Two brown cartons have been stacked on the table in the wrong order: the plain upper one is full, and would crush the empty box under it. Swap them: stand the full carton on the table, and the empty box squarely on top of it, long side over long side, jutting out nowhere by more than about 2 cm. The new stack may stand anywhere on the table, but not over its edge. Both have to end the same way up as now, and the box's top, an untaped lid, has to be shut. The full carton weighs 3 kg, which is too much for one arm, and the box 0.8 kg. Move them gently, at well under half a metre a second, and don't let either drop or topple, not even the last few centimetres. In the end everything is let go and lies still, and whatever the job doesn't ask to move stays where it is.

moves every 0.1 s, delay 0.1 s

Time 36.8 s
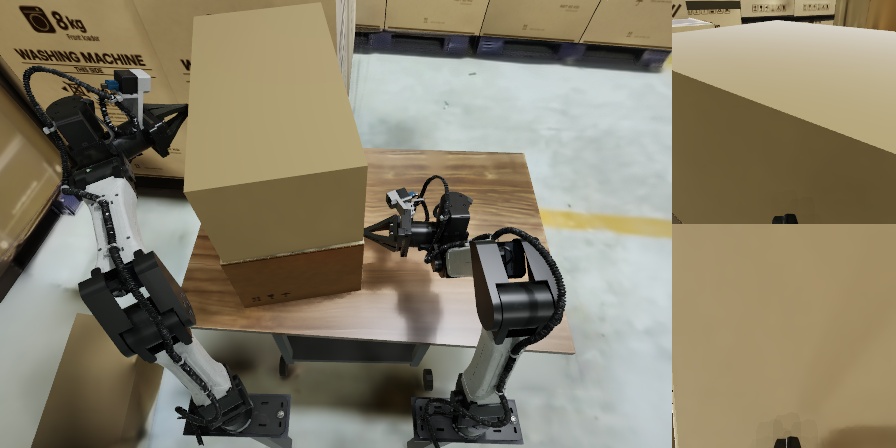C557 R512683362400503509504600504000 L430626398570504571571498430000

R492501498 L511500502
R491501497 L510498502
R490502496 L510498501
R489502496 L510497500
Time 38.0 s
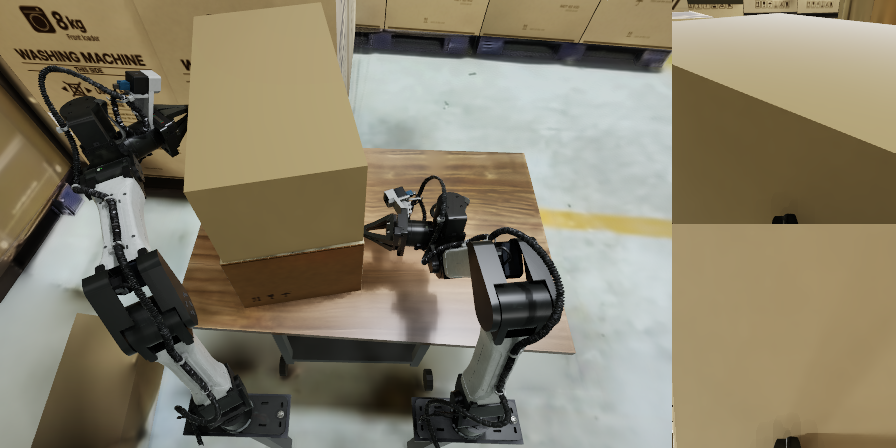C557 R510683363401503511504600505000 L433628401569505572573496431000

R490504495 L512492496
R490504495 L512492496
R491504496 L511492496
R492504496 L511493496
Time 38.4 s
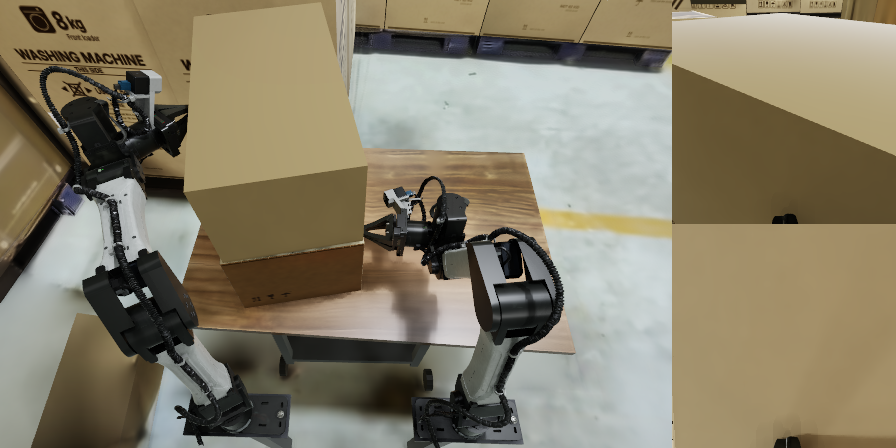C557 R510683363401503511504600505000 L433628401568505574574496433000

R492504496 L510493496502502501500
R492504496 L510493496502503501500
R492504496 L509493496502503501500
R492504496 L509493496502504501500
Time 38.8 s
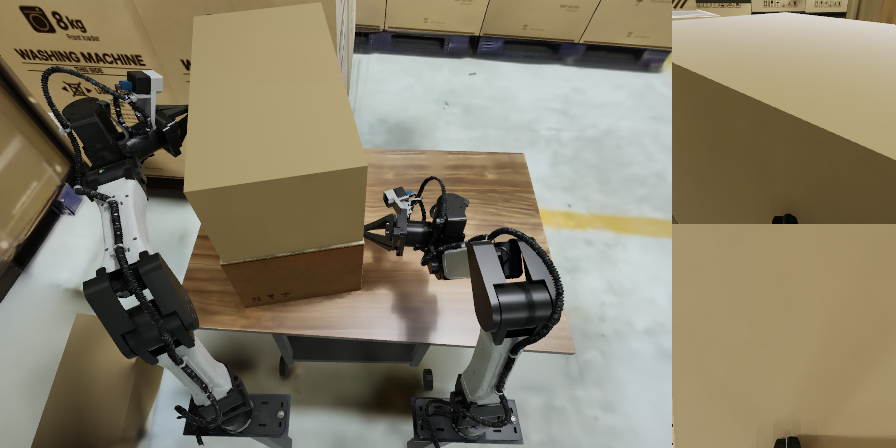C557 R510683363401503511504600505000 L433628401566505575575496434000

R492504496 L522492491503509501500
R492504496 L533492487503514501500
R492504496 L534491486503515501500
R492504496 L540492485504518501500
R492504496 L546491483505520501500
R492504496 L550492484505521501500
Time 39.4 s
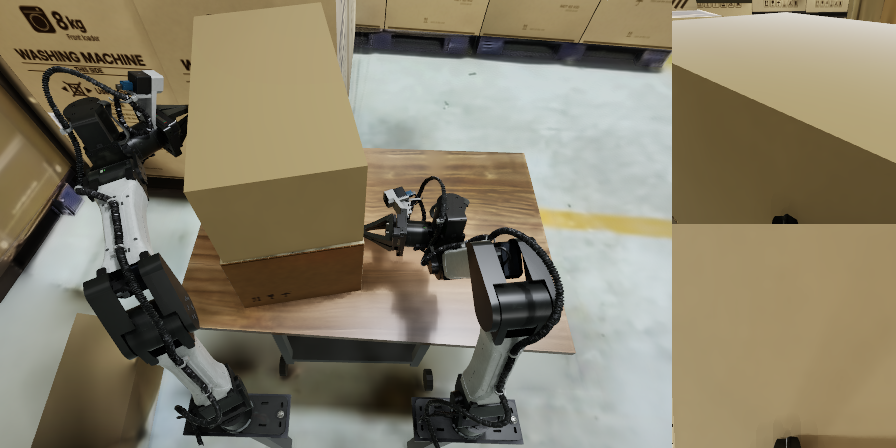C557 R510683363401503511504600505000 L433628401566505575575496434000

R492504496 L553493486504523501500
R492504496 L556493488504524501500
R492504496 L556493489504525501500
R492504495 L552494489504525501500
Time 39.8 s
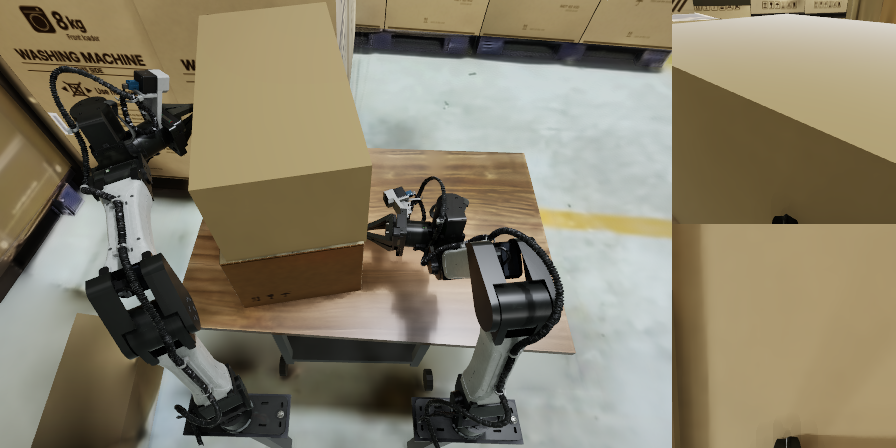C557 R509683363401503512504600505000 L436628401567505574575498433000

R493504495 L549493488504525501500
R493504495 L547491488504524501500
R493504495 L546490488505524502500
R494504495 L546491488505524502500
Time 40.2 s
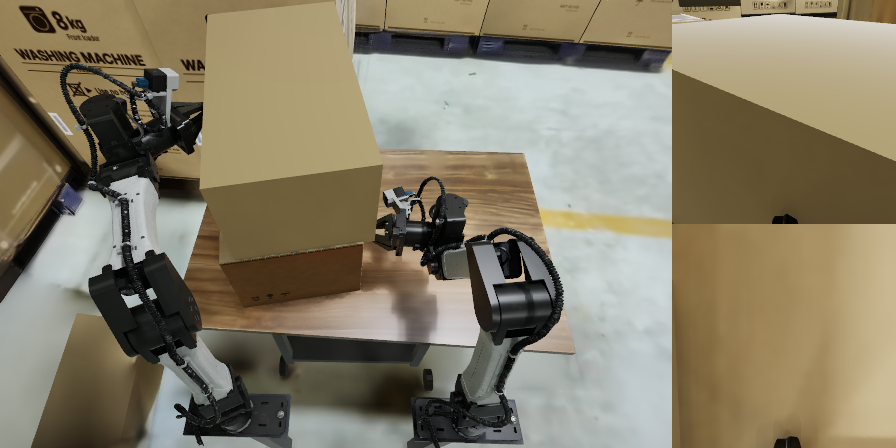C557 R509683363401503512504600506000 L440628402569505572572498431000

R494504495 L545491488505524502500
R494504495 L539491487505522502500
R494504495 L534491487505520501500
R494504495 L531491487505519501500
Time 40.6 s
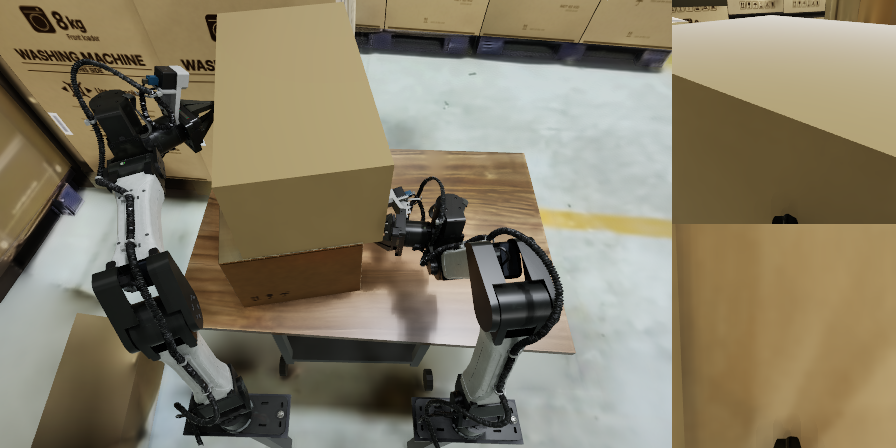C557 R509683363401503512504600506000 L444628402572505569569498428000

R495504495 L530491487505519501500
R495504495 L529491487505519501500
R495504495 L529491487505519501500
R494504495 L529491487505519501500
R495504495 L529491487505519501500
R495504495 L516496493503513501500
R494504495 L502501499501507500500
R494504495 L497503502500504500500
R493502490499495500500 L490505505499501500500
R492502484498493500500 L484508508499498500500
R491501479498490501500 L480508507
R490500474498488501500 L476507506
R486498474500490501500 L472505504499498500500
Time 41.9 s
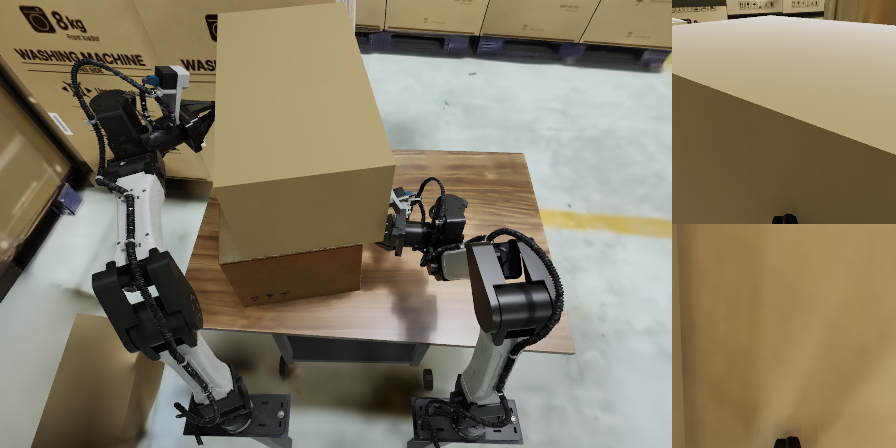C557 R509683363401503513504600506000 L444628402572505569569499427000

R482497473501493500500 L471503502
R477498470501494500500 L467503501499497500500
R473498467501493500500 L466504501498496499500
R471499466501492500500 L465506501497496499500
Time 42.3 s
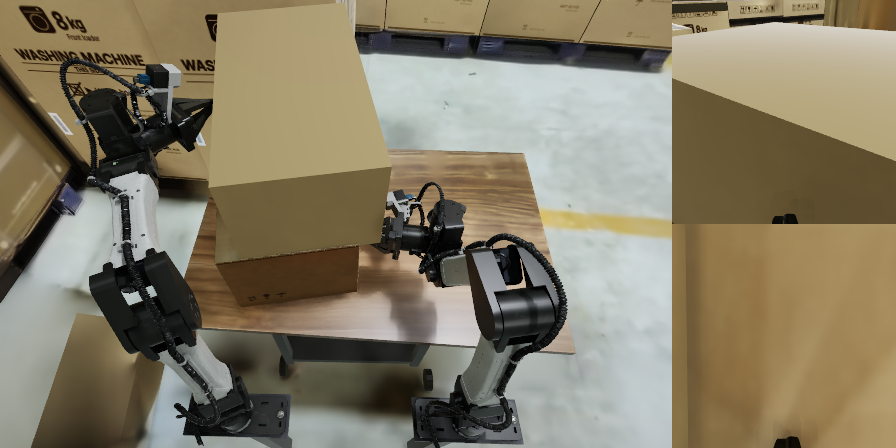C557 R507682361402504518505600506000 L441626401572504569569500428000

R471499466500492500500 L464505500497496499500
R471500467500493500500 L464505500497497499500
R471501467499493500500 L464507501497497499500
R471501468499493500500 L466510502496497498500
